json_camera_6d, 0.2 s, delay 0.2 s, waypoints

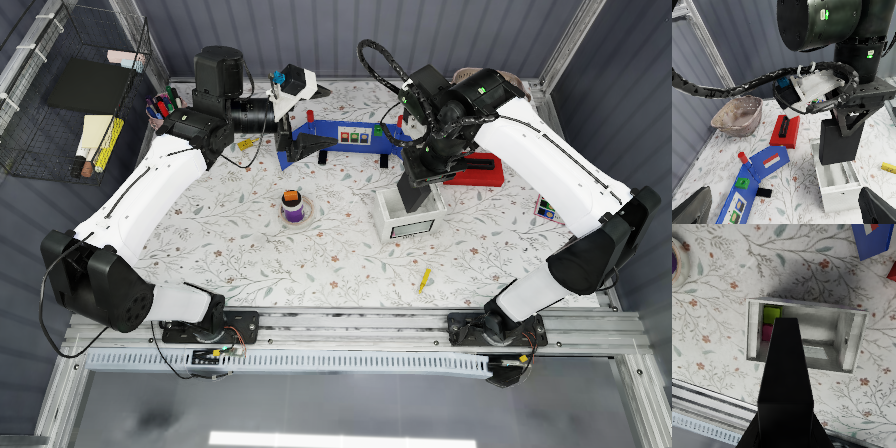R 160 -84 744, -11 33 94, 96 -23 19, 21. L -17 -185 670, 95 -7 29, 14 96 -25, 90. Camera 840, -1 -47 -88
{"right": {"position": [0.160, -0.084, 0.744], "rotation": [-0.275, -0.916, 0.291, 0.956, -0.228, 0.187], "gripper": 0.021}, "left": {"position": [-0.017, -0.185, 0.670], "rotation": [0.262, -0.275, -0.925, 0.142, 0.959, -0.245], "gripper": 0.090}}

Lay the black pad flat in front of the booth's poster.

{"right": {"position": [0.106, -0.160, 0.650], "rotation": [0.013, -0.998, 0.056, 0.721, 0.049, 0.691], "gripper": 0.000}, "left": {"position": [0.015, -0.175, 0.651], "rotation": [0.091, -0.022, -0.996, -0.039, 0.999, -0.026], "gripper": 0.090}}
